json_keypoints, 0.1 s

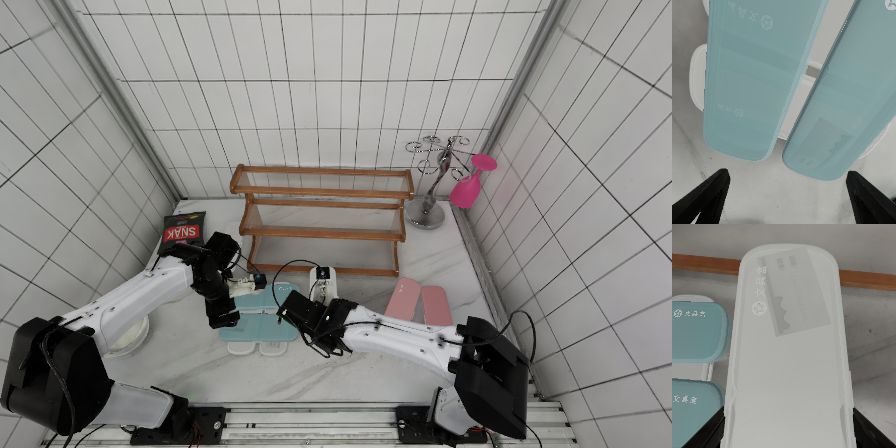R 238 -29 104, 60 5 -80, 5 -100 -2, 72. L 251 225 86, 2 -2 -100, -93 -36 -2, 91. Camera -56 -59 791, 65 0 -76, -1 -100 0
{"right": {"points": [166.6, -34.6, 199.5, 236.2, 17.3, 104.7, 240.7, -74.7, 102.5]}, "left": {"points": [248.5, 227.5, 205.8, 199.5, 204.8, 85.0, 303.3, 245.4, 86.7]}}

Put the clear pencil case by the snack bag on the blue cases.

{"right": {"points": [165.2, -8.4, 200.8, 237.6, 17.0, 105.1, 238.2, -34.1, 105.6]}, "left": {"points": [260.8, 239.7, 209.5, 216.4, 210.1, 88.2, 315.7, 263.2, 91.2]}}
